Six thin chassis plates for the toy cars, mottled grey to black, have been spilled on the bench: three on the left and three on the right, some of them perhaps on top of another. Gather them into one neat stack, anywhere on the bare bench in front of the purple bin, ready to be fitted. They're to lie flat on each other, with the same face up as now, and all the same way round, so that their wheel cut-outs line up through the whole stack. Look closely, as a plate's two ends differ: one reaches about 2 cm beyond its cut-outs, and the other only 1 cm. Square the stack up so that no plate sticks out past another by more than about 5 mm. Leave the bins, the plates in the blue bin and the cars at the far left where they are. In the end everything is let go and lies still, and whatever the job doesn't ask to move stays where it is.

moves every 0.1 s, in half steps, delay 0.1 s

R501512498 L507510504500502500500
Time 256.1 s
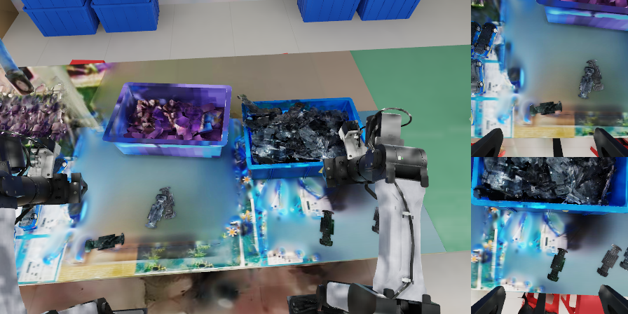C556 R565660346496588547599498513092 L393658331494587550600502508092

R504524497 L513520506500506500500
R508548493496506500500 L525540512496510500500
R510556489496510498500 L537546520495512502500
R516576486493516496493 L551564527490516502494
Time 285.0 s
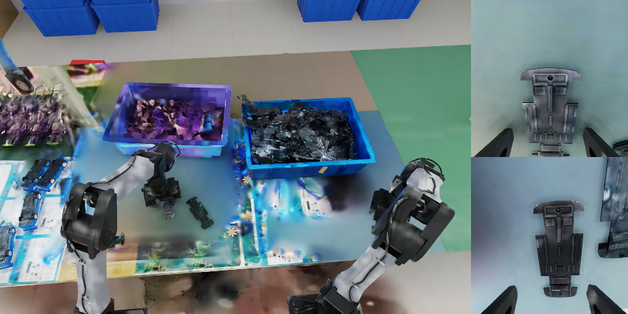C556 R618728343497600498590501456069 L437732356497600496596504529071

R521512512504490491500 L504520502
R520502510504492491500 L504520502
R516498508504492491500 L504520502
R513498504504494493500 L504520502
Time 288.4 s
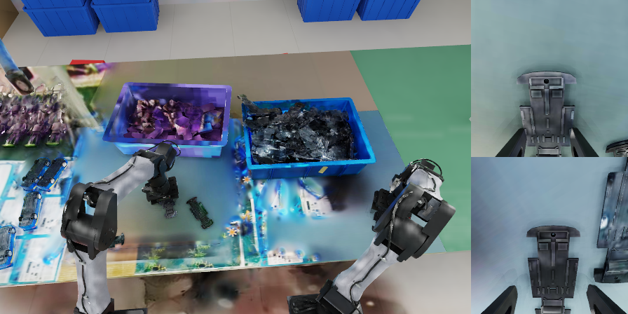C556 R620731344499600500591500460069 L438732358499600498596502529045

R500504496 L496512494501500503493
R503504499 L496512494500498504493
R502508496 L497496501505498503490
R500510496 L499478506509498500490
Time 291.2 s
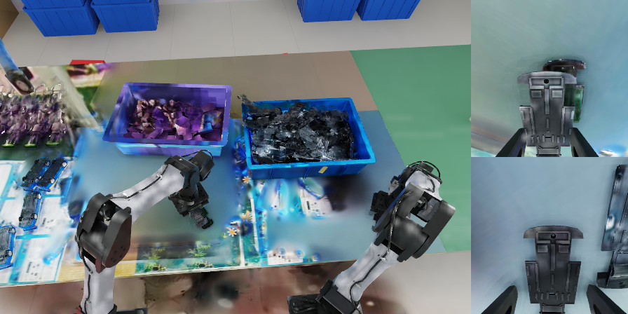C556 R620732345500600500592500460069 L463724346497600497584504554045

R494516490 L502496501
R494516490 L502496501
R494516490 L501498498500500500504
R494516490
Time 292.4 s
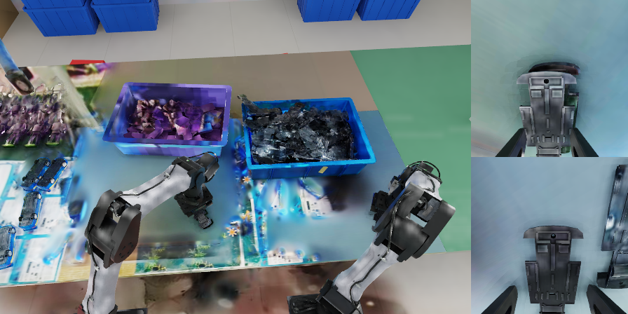C556 R620732345500600500592500460069 L466729348496600495584506555045

R494516490 L509506509505498498504
R494516490 L506506505
R494516490 L504506504503500499490
R494516490 L504504502
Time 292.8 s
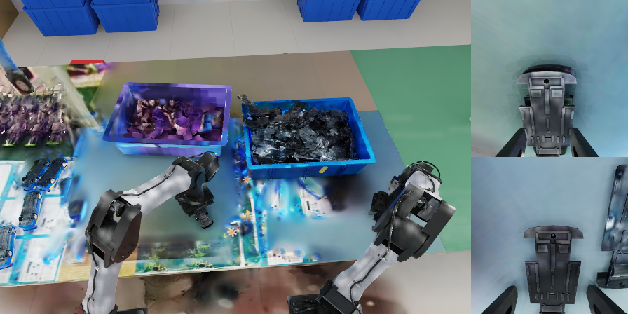C556 R620732345500600500592500460069 L467729349497600497583504555045

R494516490 L502504501
R494516490 L502504501500500500504
R494516490 L502506501
R494516490 L502504501502500501490
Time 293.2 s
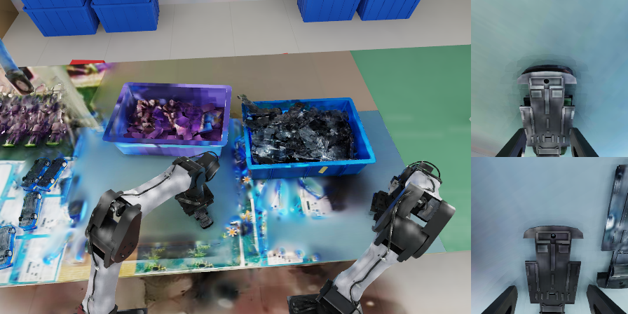C556 R620732345500600500592500460069 L467729349497600497583504555045

R494516490 L503504499
R494516490 L503506499
R494516490 L502506501
R494516490 L502506501
R494516490 L502504501
R494516490 L500504500
R494516490 L502504501
R494516490 L502504501500500500504
R494516490 L502504501
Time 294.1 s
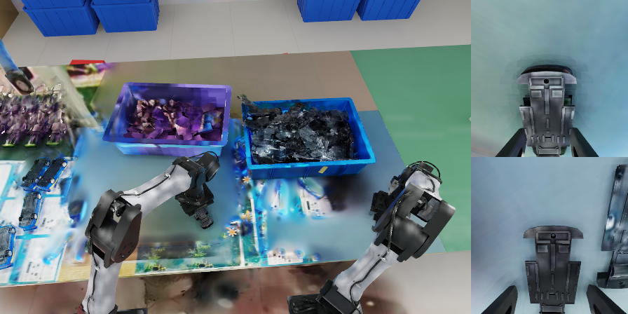C556 R620732345500600500592500460069 L467729349497600497583504555045

R494516490 L502506501500500500490
R494516490 L502504501
R494516490 L502504501
R494516490 L502504501500500500504
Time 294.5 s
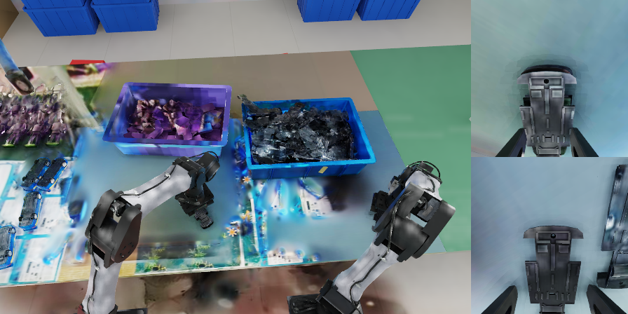C556 R620732345500600500592500460069 L467729349497600497583504555045

R494516490 L502506501
R494516490 L502504501500500500490
R494516490 L502504501
R494516490
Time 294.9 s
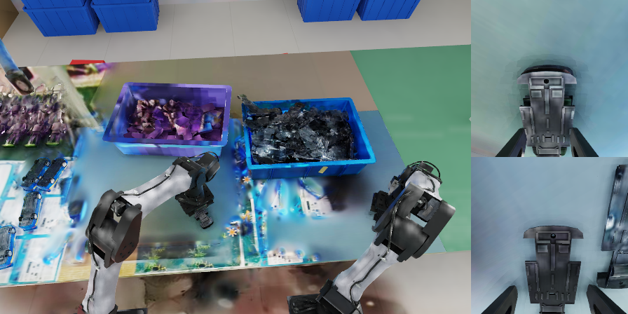C556 R620732345500600500592500460069 L467729349497600497583504555045

R494516490 L502502501502500501504
R494516490495500502469 L502502501502500501534
R494516490495500502469 L502502501502500501534
R493514492496500504484 L502502501502500501520
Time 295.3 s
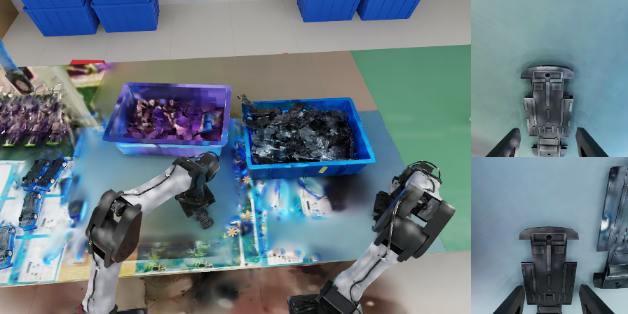C556 R621732344502600500592498460050 L467729349497600497583504555067

R490514493497500505494
R490514493497500505494 L504486504505500498500
R490514493497500505494 L505470509509500495500
R495498497502500501504 L506446514515500492500
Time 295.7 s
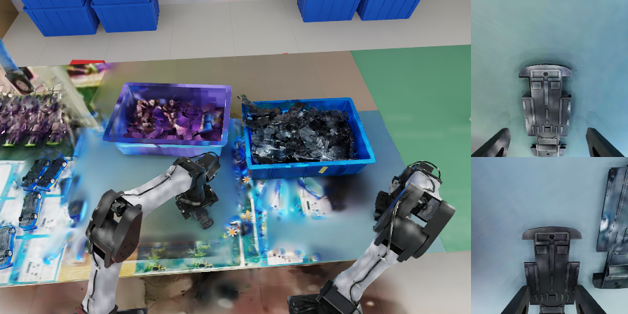C556 R621732344502600500592498460045 L467729349497600497583504555077

R501482503505500498500 L511422519520500487500
R505458509511500492500 L497402514520498487500
R511434514516500486500 L485386508519496489500
R496416504515498487500 L444396490513512491500
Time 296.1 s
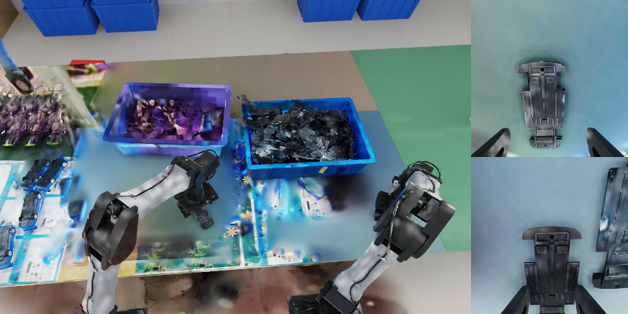C556 R621732345503600501592498460045 L468724350500600501583499555077

R478408494514496489500 L406412469506532496500
R432422480509490495500 L362440450499570502500
R386442464501484503500 L344460436496602504500
R344460459495478506500 L346476428494624504500
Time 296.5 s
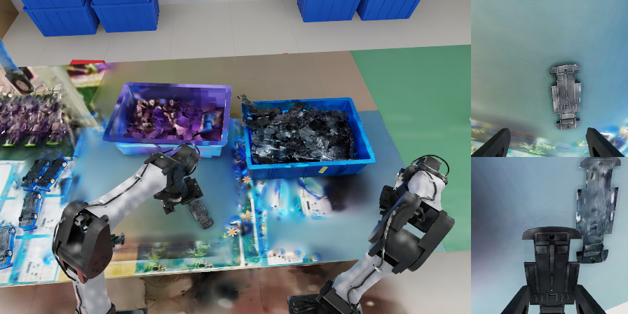C556 R619720345510599509592494461045 L454714347502600505591496542077

R327466466492474507500 L354484426495636502500
R324470469492470507500 L360488427497640501495
R327476466493470505500 L362494427497640501495
R330482465493466505500 L364500428500636500495
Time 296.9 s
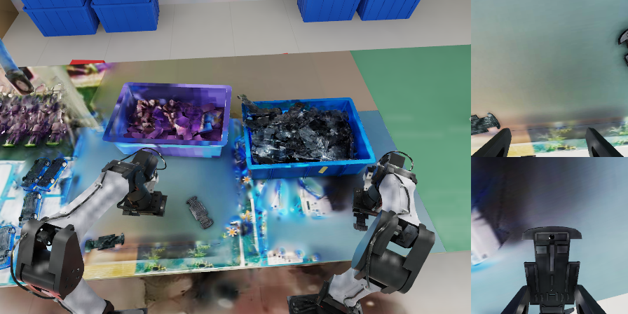C556 R590715342506599510599496484045 L424715335499600500598501480073

R331486463491462505500 L363506430500632500500
R334488470490458502500 L367518435504630502500
R337490469490458502500 L371526445508630502500
R342492469491458500500 L397534460511624501500
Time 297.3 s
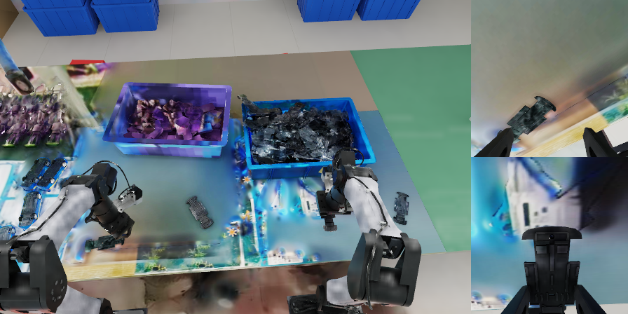C556 R561713341502600509599497514045 L401720322499600496573498432071

R345492470491458500500 L418538477514618503500
R349492477492462498500 L452536494515600501500
R348492487490464497500 L471530504515582501500
R347494498493470496500 L486518511515554501500
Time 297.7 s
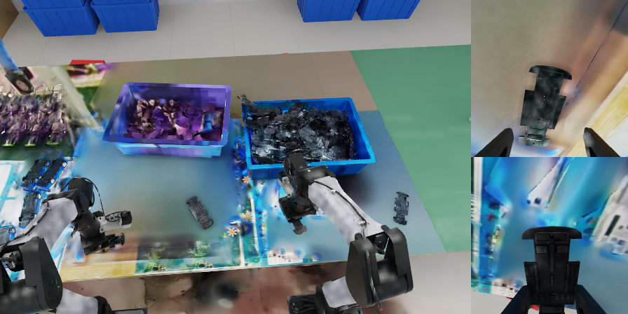C556 R535713338499600507591498542045 L389727318499600498534499406071

R349498499493474496500 L491514509511532501500
R351500500493480496500 L495506506509518500500
R351502500492484494500 L495502502505510498500
R352504503492490494500 L497500496503506499500
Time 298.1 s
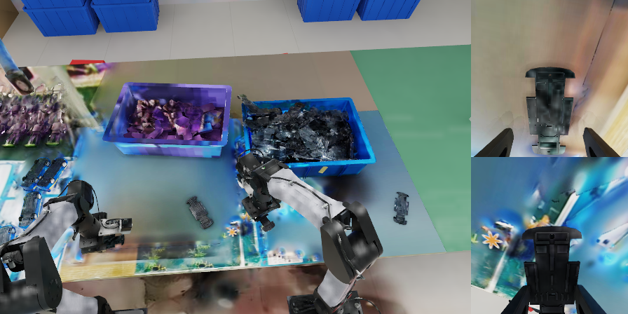C556 R508714340498600505581498559045 L388729320498600503522503402071

R352508503490492493500 L498500495
R360512504490498493500 L499500493
R366518505488502492500 L499500493
R394524503489506490500 L500500491
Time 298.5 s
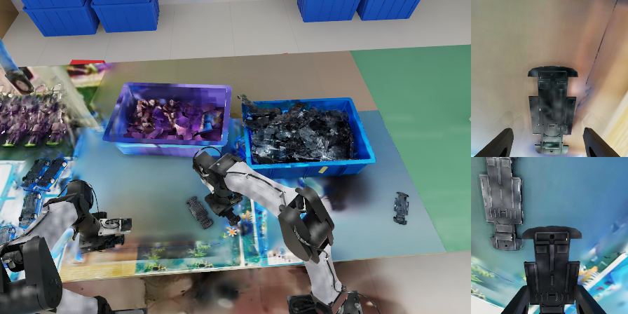C556 R484716345497600505576499565045 L388729320497600503521503402071

R418528500487510489500 L500500491
R455530491486512488500 L500500491
R477530488487512489500 L500500491
R494526481487508489500 L500500491
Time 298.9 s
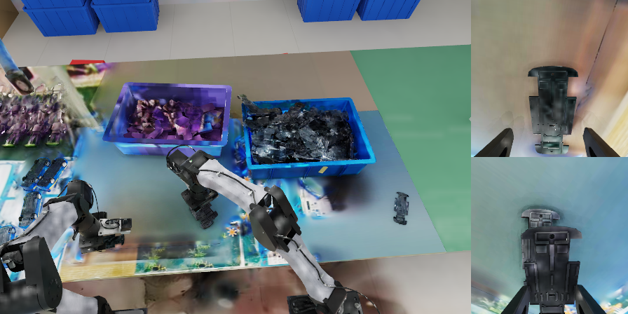C556 R468721350497600505577499564045 L388729320497600503521503402071

R497520479489506490500 L501498494
R498514477490504493500 L501496498
R501508476490504493500 L502496501
R502506474492504494500 L502496501
